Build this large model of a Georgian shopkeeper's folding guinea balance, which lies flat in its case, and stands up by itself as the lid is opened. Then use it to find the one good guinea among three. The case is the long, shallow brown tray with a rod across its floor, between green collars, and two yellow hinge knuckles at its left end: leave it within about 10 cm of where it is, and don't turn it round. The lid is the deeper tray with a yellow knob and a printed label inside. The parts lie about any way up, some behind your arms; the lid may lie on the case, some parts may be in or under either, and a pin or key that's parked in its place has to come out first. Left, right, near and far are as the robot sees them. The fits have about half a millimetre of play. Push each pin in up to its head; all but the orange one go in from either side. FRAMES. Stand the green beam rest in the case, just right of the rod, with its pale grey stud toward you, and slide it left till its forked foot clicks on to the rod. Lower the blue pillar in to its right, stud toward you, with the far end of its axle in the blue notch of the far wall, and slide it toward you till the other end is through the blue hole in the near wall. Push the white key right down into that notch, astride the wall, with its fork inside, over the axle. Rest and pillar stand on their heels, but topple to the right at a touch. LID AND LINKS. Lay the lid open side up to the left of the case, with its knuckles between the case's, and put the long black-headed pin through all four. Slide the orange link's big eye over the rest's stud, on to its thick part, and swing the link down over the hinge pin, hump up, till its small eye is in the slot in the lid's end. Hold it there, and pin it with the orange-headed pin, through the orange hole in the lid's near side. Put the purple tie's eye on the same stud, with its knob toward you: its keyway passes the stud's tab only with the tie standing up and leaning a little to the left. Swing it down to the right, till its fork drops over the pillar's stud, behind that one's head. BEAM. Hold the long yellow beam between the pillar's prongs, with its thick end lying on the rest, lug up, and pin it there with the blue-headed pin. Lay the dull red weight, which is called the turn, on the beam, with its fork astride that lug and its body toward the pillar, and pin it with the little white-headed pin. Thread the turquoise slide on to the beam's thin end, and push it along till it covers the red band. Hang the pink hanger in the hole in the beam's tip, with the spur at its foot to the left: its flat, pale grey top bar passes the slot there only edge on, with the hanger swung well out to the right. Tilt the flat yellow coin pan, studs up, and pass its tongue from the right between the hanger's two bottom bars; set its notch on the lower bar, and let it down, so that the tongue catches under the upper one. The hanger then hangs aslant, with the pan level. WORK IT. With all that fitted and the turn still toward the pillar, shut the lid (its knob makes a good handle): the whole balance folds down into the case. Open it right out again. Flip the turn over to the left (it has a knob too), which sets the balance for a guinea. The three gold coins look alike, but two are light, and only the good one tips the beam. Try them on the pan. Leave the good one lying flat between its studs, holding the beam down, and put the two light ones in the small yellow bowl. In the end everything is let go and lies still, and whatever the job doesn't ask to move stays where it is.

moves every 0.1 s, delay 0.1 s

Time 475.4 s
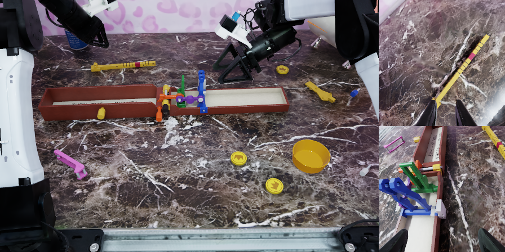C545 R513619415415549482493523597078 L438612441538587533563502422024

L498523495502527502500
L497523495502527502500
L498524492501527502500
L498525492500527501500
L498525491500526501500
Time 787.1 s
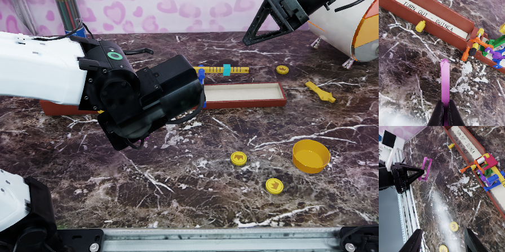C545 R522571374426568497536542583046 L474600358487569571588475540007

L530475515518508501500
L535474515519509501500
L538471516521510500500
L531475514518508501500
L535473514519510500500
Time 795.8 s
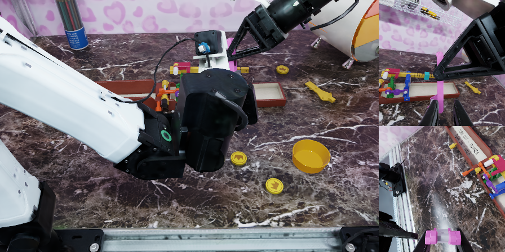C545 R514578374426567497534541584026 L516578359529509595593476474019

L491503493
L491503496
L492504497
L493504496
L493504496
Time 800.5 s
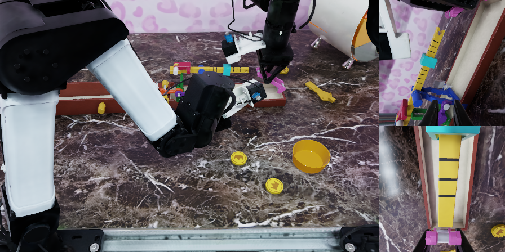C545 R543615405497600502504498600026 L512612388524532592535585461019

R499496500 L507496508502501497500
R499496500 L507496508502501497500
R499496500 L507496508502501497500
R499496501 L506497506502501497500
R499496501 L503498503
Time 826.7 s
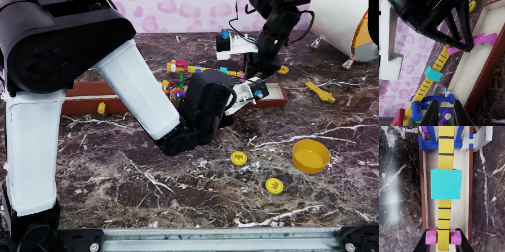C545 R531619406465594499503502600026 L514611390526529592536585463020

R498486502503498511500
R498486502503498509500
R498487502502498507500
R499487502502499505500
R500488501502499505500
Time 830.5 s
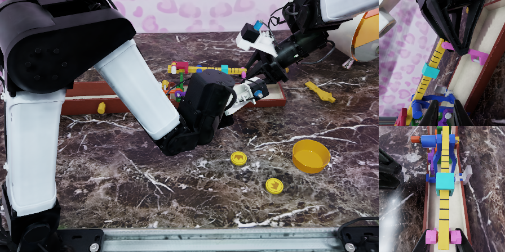C545 R527617406421562501502501600026 L514611390526529592536585463020

R496496501501500510500
R497498501500500506500
R498498501499500504500
R498498501
hold
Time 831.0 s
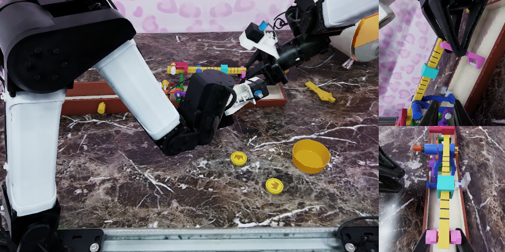C545 R527616406417556502501499600026 L514611390526529592536585463020

hold
hold
hold
hold
hold
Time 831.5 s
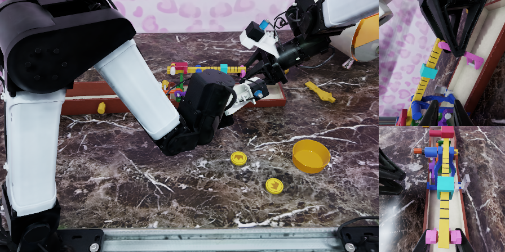C545 R526615406416554502502500600026 L514611390526529592536585463020

R500501501500500500514
R500501501500500500511
R500501501500500500507
hold
hold
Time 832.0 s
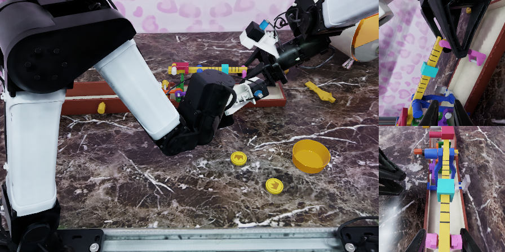C545 R526616406416554501502500600037 L514611390526529592536585463020

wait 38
R504497500
R507495500
R510493500
R511492498
R511490496
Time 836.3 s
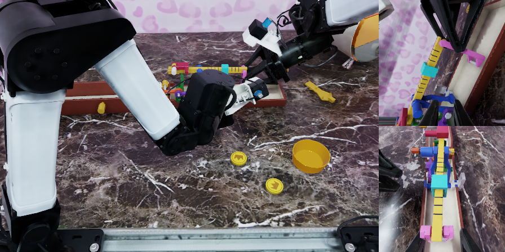C545 R529615408416554503503500600037 L514611390526529592536585463020

R511488495
R515480494500500500500
R520472494500501500500
R528477491500508499500
R534483490501514498500
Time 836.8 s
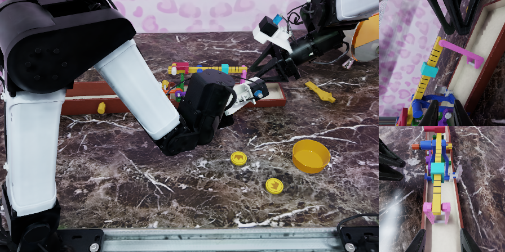C545 R536612408417555505507501600037 L514611390526529592536585463020

R537494488500518497500
R538503491499521496500
R538507495499522496500
R539507497500523495500
R539504499501523495500
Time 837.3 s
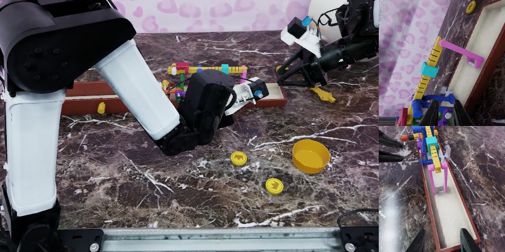C545 R552614402423559523532504595037 L514611390526529592536585463020

R539503500501523495500
R540504499501523495500
R541506498500524495500
R541507497500524495500
R542506497500524495500
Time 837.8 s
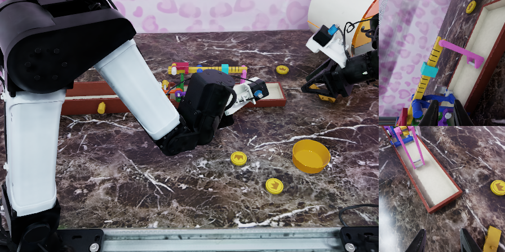C545 R569618400436564542558504581037 L514611390526529592536585463020

R539505498501523495500
R535504499501520495500
R529502499501517495500
R519500500502512496500
R516499499502510497500
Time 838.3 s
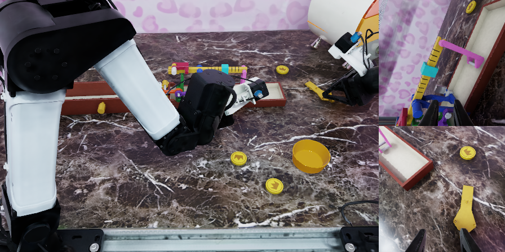C545 R582621399451568554576502565037 L514611390526529592536585463020

R514499499502509497500
R515499498502508497500
R513499498502508497500
R512499498502507498500
R511499498502507498500
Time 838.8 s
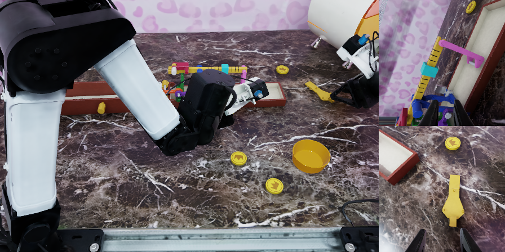C545 R586622398457569558581501559037 L514611390526529592536585463020

R511498498502507498500
R510498498502506498500
R506497499502504498500
R504497499502503498500
R502496499502502498500
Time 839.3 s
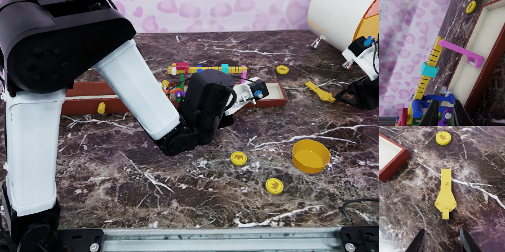C545 R589623398461570560584500554037 L514611390526529592536585463020

R501496499
R501496498
R501496498
R501497499
hold
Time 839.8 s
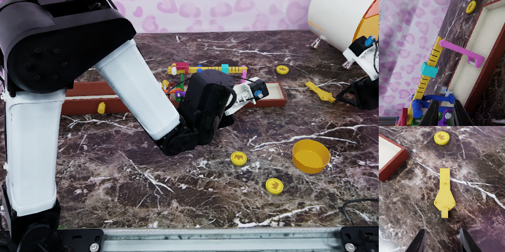C545 R590622398462569561585498553037 L514611390526529592536585463020

hold
hold
hold
R497508503
R495515506499499501500
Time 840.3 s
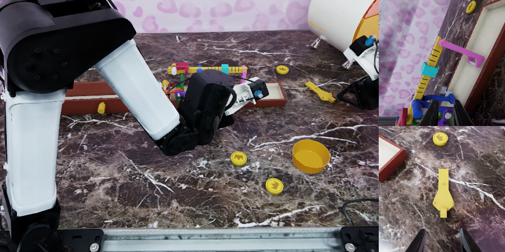C545 R590622398463569562585498553037 L514611390526529592536585463020

R496517507
R494520507497499501500
R495517508
R495514509
R497510508
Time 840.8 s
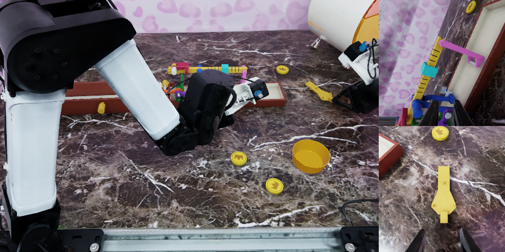C545 R589627400463570561585499553037 L514611390526529592536585463020

R497508508
R496507509
R495509509
R496508508
R497506508
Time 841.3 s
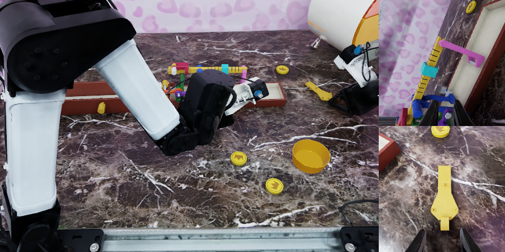C545 R588630401463570561585499553037 L514611390526529592536585463020

R497505509
R497504508
R498504507
R499502507
R499502506
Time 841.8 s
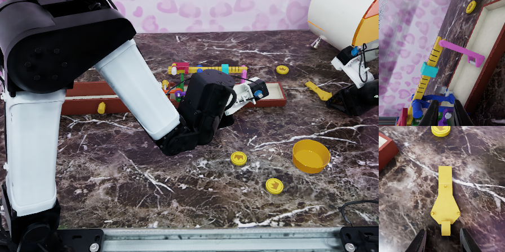C545 R587630402463570561585499553037 L514611390526529592536585463020

R499502506
R499503505
R499502504
R499502502
hold
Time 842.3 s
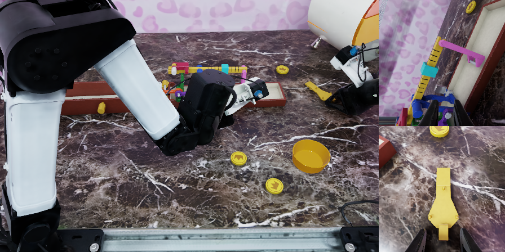C545 R587631403463570561585499553037 L514611390526529592536585463020

hold
R500500500500500500495
R500500500500500500495
R500500500500500500490
R500500500500500500490
